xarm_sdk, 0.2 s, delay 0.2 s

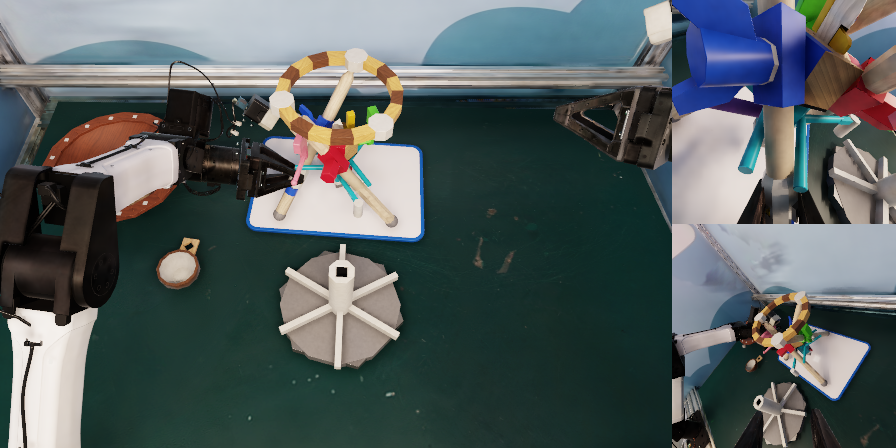R 370 -240 346, 57 74 -36, 56 -67 -49, 31. L 504 67 80, 2 -97 -23, -88 -13 45, 23. Camera 4 10 703, 54 -1 -84, -1 -100 1
right.set_servo_cartesian([369.9, -240.4, 345.5, -126.3, -52.7, -7.7])
right.set_gripper_position(273)
left.set_servo_cartesian([503.9, 67.0, 79.7, 117.4, -59.4, -23.0])
left.set_gripper_position(205)

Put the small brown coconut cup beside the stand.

right.set_servo_cartesian([369.8, -240.1, 345.5, -126.2, -52.7, -7.7])
right.set_gripper_position(282)
left.set_servo_cartesian([497.3, 85.3, 78.4, 116.6, -58.3, -23.0])
left.set_gripper_position(329)
